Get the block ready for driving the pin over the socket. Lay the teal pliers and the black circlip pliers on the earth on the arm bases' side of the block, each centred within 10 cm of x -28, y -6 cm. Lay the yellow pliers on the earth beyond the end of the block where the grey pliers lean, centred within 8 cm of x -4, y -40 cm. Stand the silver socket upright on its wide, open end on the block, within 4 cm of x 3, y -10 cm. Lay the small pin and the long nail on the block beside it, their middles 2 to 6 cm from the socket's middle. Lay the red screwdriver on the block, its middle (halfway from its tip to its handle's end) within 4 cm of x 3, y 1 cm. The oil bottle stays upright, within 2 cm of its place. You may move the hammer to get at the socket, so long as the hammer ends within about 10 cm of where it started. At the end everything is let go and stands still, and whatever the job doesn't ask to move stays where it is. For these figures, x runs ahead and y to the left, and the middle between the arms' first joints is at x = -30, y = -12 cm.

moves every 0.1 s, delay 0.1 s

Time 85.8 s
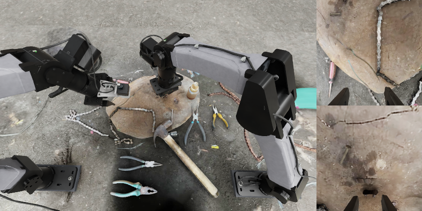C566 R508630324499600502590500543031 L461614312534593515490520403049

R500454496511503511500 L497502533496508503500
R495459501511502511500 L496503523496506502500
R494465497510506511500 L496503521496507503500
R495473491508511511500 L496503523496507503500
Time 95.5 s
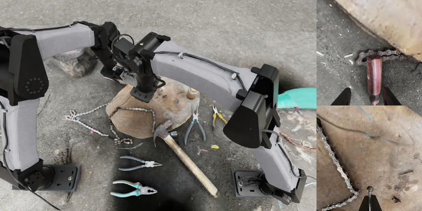C566 R488622317491599508541496591004 L456641352518598497465504407045

R487511499498483501497 L496521491494502503500
R491512498497489500497 L496522491494502503500
R494512496496494500497 L495520490495501503500
R498512494496496499497 L496512492496501502500
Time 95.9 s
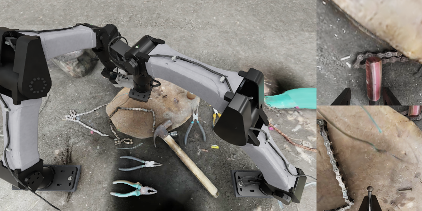C566 R485625319490599509527494596004 L456645352517598495464501407045

R499512494495498499497 L497504494
R498512494495499499497 L497502495
R498512495495499499497 L498502495
R498512494495499499497 L498502495
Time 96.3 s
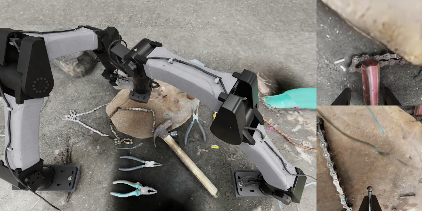C566 R485628319492599508525495597004 L456646351516598494463500407045

R499508494496499500497 L497502495
R499504493496499500497 L498502495
R499503494496500501497 L498502496
R499503494496500501497 L498501497
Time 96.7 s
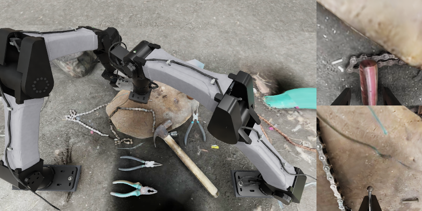C566 R485629319492599507524495597004 L455647350516598493463499407045

R499503494496500501497 L499500498
R499503494496500501497
R500503495497500500497
R500503496
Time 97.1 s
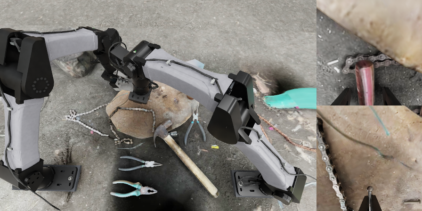C566 R484629318491599506524497597004 L455647350516598492463498407045

R501503497
R501502498
R501501499
hold
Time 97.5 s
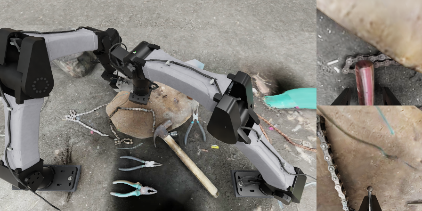C566 R484630317492600504524498597004 L455647350516598492463498407045

hold
R499498501
R499498501
hold
hold
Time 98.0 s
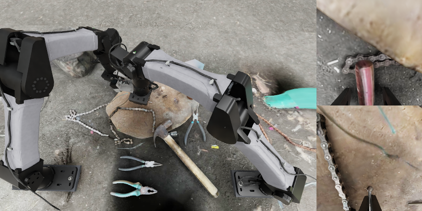C566 R484630317492600503524499597004 L455647350515598492463498407045

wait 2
R500504500
R500508500499500499497
R500511500
R500514500
R501512500499500498497
R500510500
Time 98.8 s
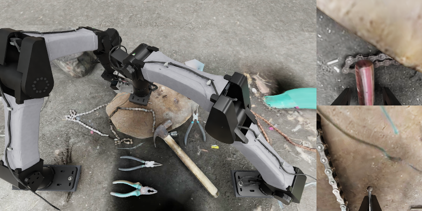C566 R484632317493600503524499597004 L455647350515599492463498407045

R500508501499500499514
R500504500500500500511
R500501501500500500508
hold
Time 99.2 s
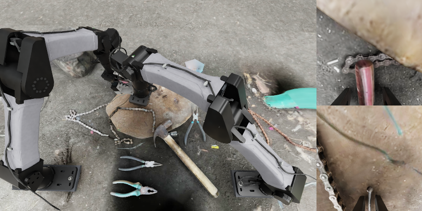C566 R484634317494600502524500597015 L455647350515599492463498407045

hold
hold
R500494501501500501500 L500499501500500500460
R500486501502500502500 L500499501500500500460
R500473501503500504500 L500493501501500499477
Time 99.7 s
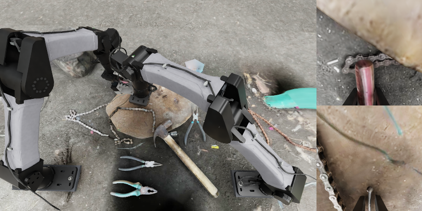C566 R484634317494600502524500597015 L455647350515599492463498407022

R500460501504500506500 L501487501503500499481
R503444498509499511500 L501472501505500498481
R505429496513498517500 L501458502508500497481
R512433490516495519500 L502448506512499495490
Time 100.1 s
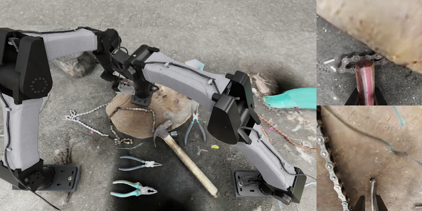C566 R488631314494600501524500597015 L454646349515599492463498407020

R511443490519492521500 L503444507513499494490
R513460487519489519500 L503448507514498494490
R504474495516491515500 L504465507511499495490
R504479496517490515505 L506472506509494495490
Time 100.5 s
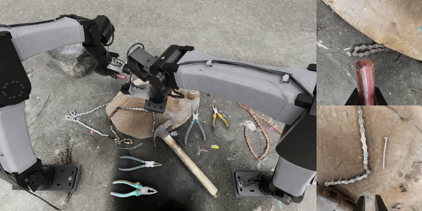C566 R497619306483598509518494598015 L454631348518598501463508407020

R508479494518490516505 L508475507508489494490
R517478487518489516500 L509472507508486494490
R516472486521488520505 L514468505509483493490
R513471488523488523505 L520466503509481492490
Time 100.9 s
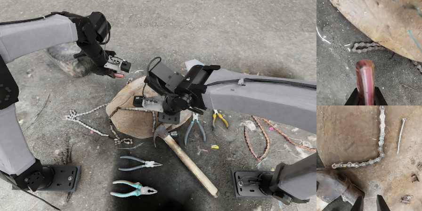C566 R506620298476596515510488599020 L453626346519598504472509404020

R508474492521490521500 L521471501508483492490
R507475493521490522505 L525476498506481492490
R507475491522489523505 L526481495505479492490
R506477493519491520500 L523484498505483493490
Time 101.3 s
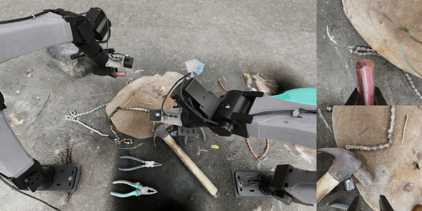C566 R515619291462589524503475597027 L457621342521597508489510401020

R505480492517490519500 L524485498505482493490
R504485491516489518500 L525485499505481493490
R508491489513490515500 L523486500505482493490
R502502494508489508500 L526487497504481493490
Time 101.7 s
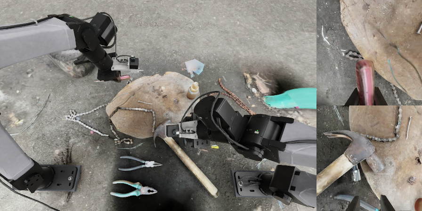C566 R522621284451582529498466594028 L462621336521598508506507400020

R493508502504489504500 L527488497504480493490
R491510505502490502500 L524489499505482493490
R494506505502494502500 L524493500504484494490
R493495507504496505500 L522496502504485495490
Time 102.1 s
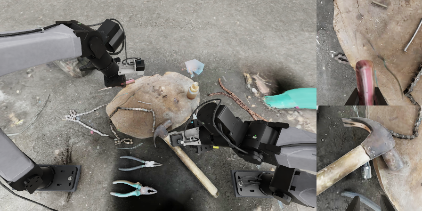C566 R523627281451584523488467594028 L467621330519598507521503402020

R492489508505498507500 L521498503504487496490
R492489508505499507500 L519498505504490496490
R493489508505499507500 L515502508504493496490
R493490508505500506500 L512504510504496497490
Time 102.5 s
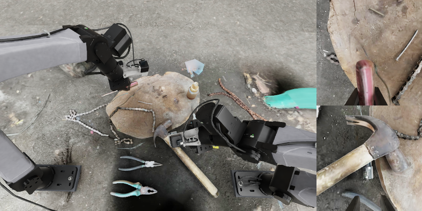C566 R523627281451584522486467593028 L470622327518598507532501405020

R495491507504500506500 L511507511504498497490
R497493504503500504500 L511510511503499498490
R499495503502500503500 L511513510503499498490
R499495501 L511515510502499499490
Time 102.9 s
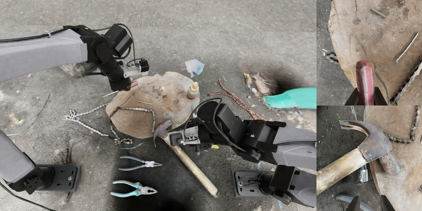C566 R522626283447581525487463592028 L470623327518598507534500406020

R499496500 L511514511503500499490
L511510511503500498490
L512507511504500497490
L512504512505500497490
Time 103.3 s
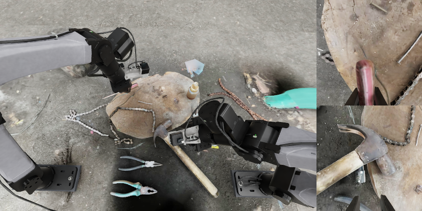C566 R521624283446580526487462592028 L470625327516599505535499406020

L512504512505500497490
L512504512505500497490
L512504511505500497490
L511503510504500497490
L508502508503500498490
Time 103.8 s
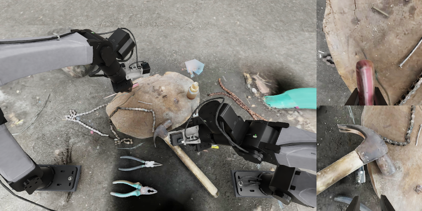C566 R521624283446580526487462592028 L471626328517598507535500406020

L505500506502500498490
L503498505
L502497503
L501497502
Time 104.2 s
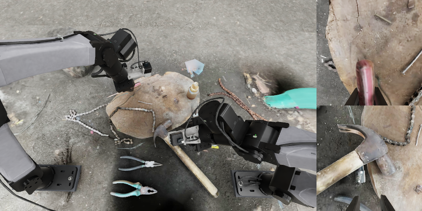C566 R521624283446580526487462592028 L472627329518598508535502406020

L501498501
L501498501
L501498501
L501498501
L501498501
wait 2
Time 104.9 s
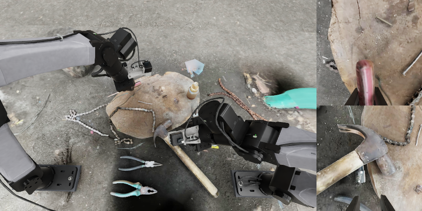C566 R521624283446580526487462592028 L473626330519598509535502406020

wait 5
R498510501500501500500 L499507498498500501490
R496519501499502500500 L499514498497500502490
R494526503499503499500 L499519498496500503490
R491529505498504498500 L499520499496500503490
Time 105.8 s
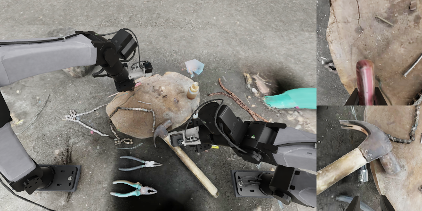C566 R522628283447581524487464592028 L473629330518598508535501406020

R489523507499504498500 L500514500497500502490
R488520508499503498500 L500509500
R488515509500503498500 L500504500499500501517
R486512510500502498500 L500503500499500501517
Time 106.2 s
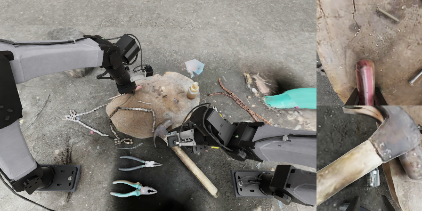C566 R522637282453586521486470594028 L473633330515599505535499406020

R484507512 L500496500501500499515
R484505512502502500500 L499488499502500499500
R486506511501502500500 L498475498505500497500
R487506510501502499500 L499461498507500495500
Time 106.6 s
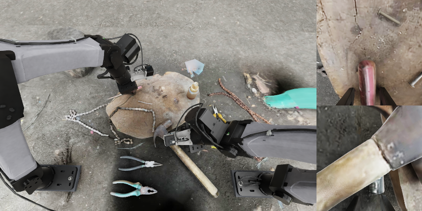C566 R521641282456588519486473595028 L473633330516599505535499406036

R488506510 L496449494507500495500
R490507508501501499500 L491445489505500496500
R492507506 L481457476
R493507504 L472470464
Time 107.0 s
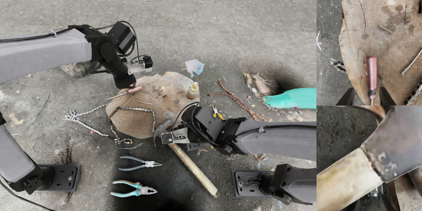C566 R519642284456588519486472595028 L474620331522597513535505406036

R494507503 L467481458497500502500
R494506502 L465486455497500502500
R495506502 L466488456
R495506501 L466489456
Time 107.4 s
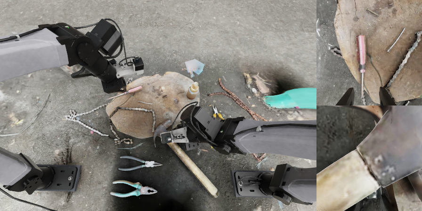C566 R519642285457588520487472595028 L467614322522597513535505407036

R495506501 L466489457
R496504501 L466490457
R497502501 L465492458
R498502501 L464492457498501502500
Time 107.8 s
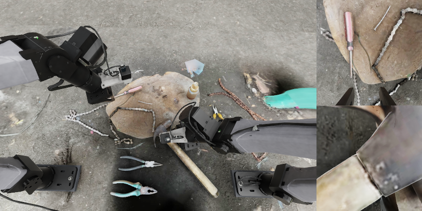C566 R518643285457588520486472595028 L458610311522597514535505407036

R498502501 L463493456497501502500
R498502501 L464494456497501502500
R498502501 L463496455497501502500
R498502501 L464497455497502502500
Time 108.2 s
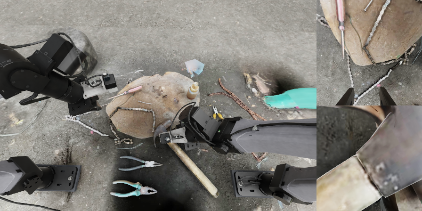C566 R518643285457588519486472595028 L450606301523596515536506407036

R498502501 L466499457496502503500
R498502501 L473501465496502503500
R498502501 L476503469495502503500
R498502501 L477505471495501503500
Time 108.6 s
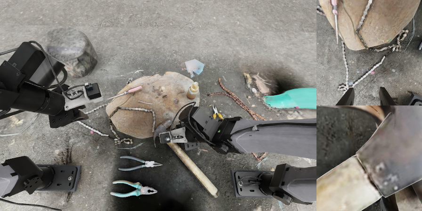C566 R518643285457588519486472595028 L442603292523596516536507407036

R498502501 L478505471496501502500
R498502501 L481505473496502502500
R498502501 L483505476496502502500
R498502501 L485506478496501502500
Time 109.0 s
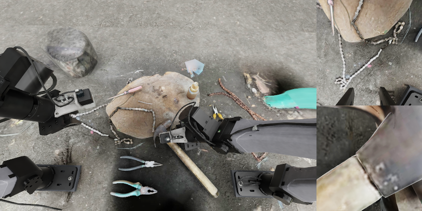C566 R518643285457588519486472595028 L438601288522596516536507407036

R498502501 L485507479496501502500
R498502501 L486506479496501502500
R498502501 L486506480496501501500
R498502501 L487507481496502501500
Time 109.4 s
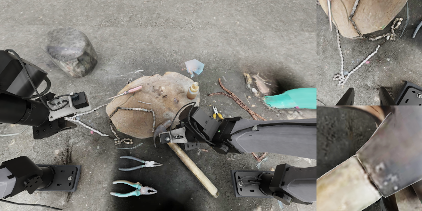C566 R518643285457588519486472595028 L436601285522596515536507407036

R498502501 L489508483496502501500
R498502501 L492508485496502501500
R498502501 L493508486496502501500
R498502501 L494508487496502501500
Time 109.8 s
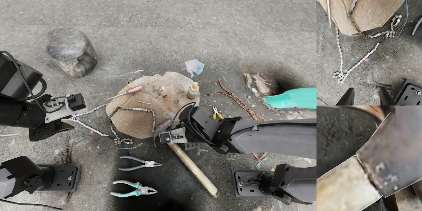C566 R518643285457588519486472595028 L435601284522596515536507407036

R498502501 L494508487496501501500
R498502501 L495506489497501501500
R498502501 L497503493
R498502501 L499502497
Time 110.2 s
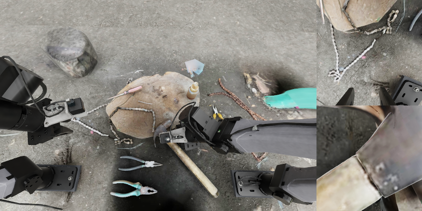C566 R518643285457588519486472595028 L433602281521597512535504406036

R498502501
R498502501
R498502501
R498502501
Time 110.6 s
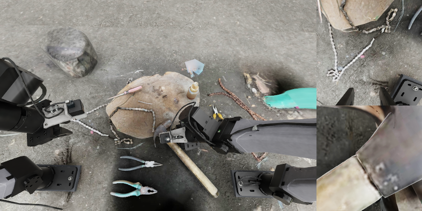C566 R518643285457588519486472595028 L433603281521597512535504406036

R498502501
R498502501500500499472
R498502501500500499472
R499501501500500500481
R501500500500501500481
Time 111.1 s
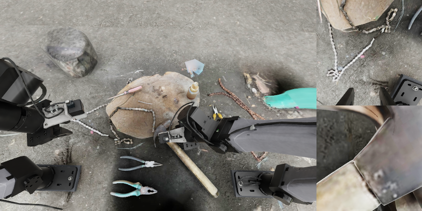C566 R517644285457588519486473595021 L433603281521597512535504406036

R501500500500501500481
R502498500
R502496500501500501490
R503493500
R504490500502500502490
R504487499503500503490
R505483499504500505490
R505478499504500506490
R504475500505500507490
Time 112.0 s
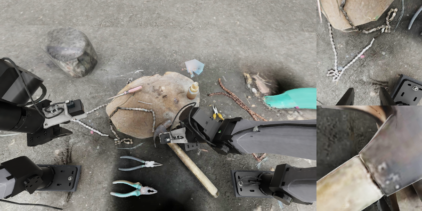C566 R518642284456588520487472595021 L433603281521597512535504406036

R504473501506500508490
R506473499506500508490
R508470499505500508490
R506464500505500508490
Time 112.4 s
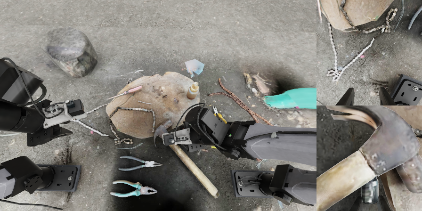C566 R520638283453585523488468594021 L433603281521597512535504406036

R502446504509499515490
R500433507513498521490
R493438517507493515490
R492457523497488503490
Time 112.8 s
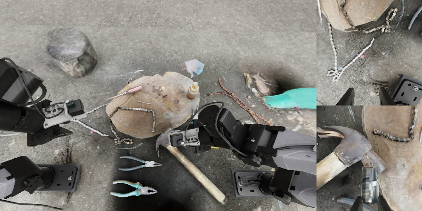C566 R521624283444578529492460592021 L433603281521597512534504406036

R489480527487484492490
R488489524483481489490
R490497518481479488490
R492500514480478488490
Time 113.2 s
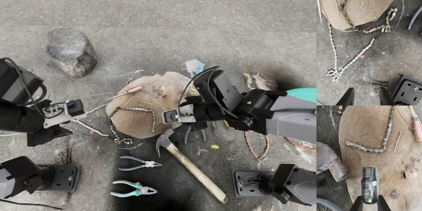C566 R516616297446582517482469593021 L433603281521597512534504406036

R492500516480478488490
R493500516480478489490
R500498505484483492490
R505503498484486492490
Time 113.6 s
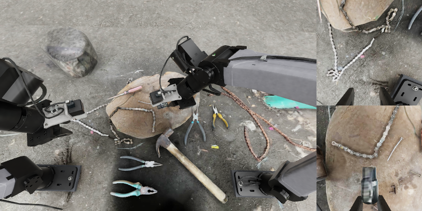C566 R508618309456590497464486592021 L433603281521597512534504406036

R508506493484487492490
R503508500485489493490
R506507498487491495490
R510505493488494496490
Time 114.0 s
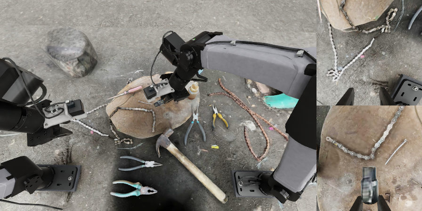C566 R506622312464592484453497588021 L433603281521597512534504406036

R512502490490496498490
R510502490491498499490
R509502491491499500490
R508504492492499500490
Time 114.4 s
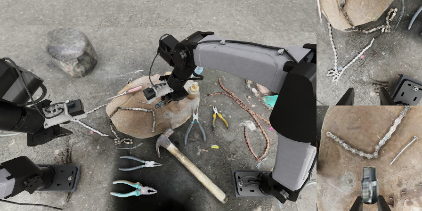C566 R507625312469593479451503587021 L433603281521597512534504406036

R508504493492499500490
R507503494492499500490
R507500495493499500490
R506497495493499501490
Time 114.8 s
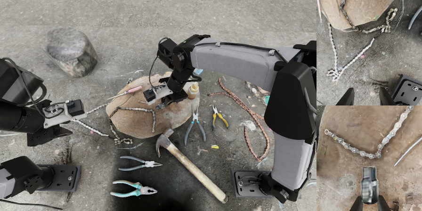C566 R507628311470593477450506587021 L433603281521597512534504406036

R507494494494499501490
R507493494494499501490
R507494493494499501490
R507494493494499501490
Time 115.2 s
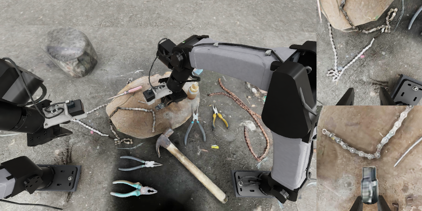C566 R507628311471593476450506587021 L433603281521597512535504406036

R507495494494500501490
R505495495496500501490
R502497496
R500498497
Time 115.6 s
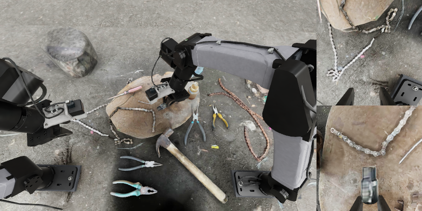C566 R509628310470591472450510586021 L433603281521597512535504406036

R499498498
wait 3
R500504500499500499490
R500509500
R500513500498500498490
R500516500497500497490
R500518500497500497490
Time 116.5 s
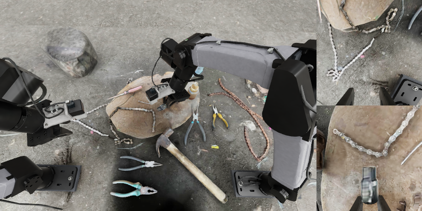C566 R509628310470591471450511586021 L433603281521597512535504406036

R500515500497500498490
R500510500498500499514
R499507501499500499513
R499506501499500499511
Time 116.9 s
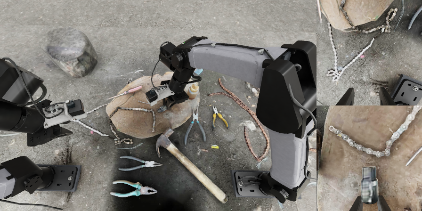C566 R509631310471591469450514586026 L433603281521597512535504406036

R500506501
R501507500
R501508499
R501508499505500494500
